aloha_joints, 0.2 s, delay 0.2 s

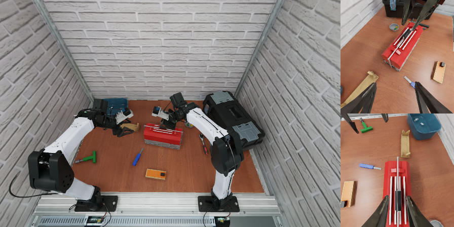R joints 28 106 93 -46 -28 -44, 367 -15 196, 17 63 -75, 98 -20 6, 33. L joints -5 88 72 -48 42 52, 341 160 205, 27 -69 -67, -93 -36 0, 64. Camera -123 -59 886, 64 0 -77, 0 -100 1
[-0.096, 1.537, 1.263, -0.840, 0.728, 0.914, 0.73, 0.497, 1.844, 1.620, -0.798, -0.491, -0.767, 0.38]

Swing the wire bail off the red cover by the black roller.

[-0.096, 1.540, 1.263, -0.843, 0.728, 0.918, 0.72, 0.492, 1.875, 1.612, -0.793, -0.487, -0.766, 0.37]
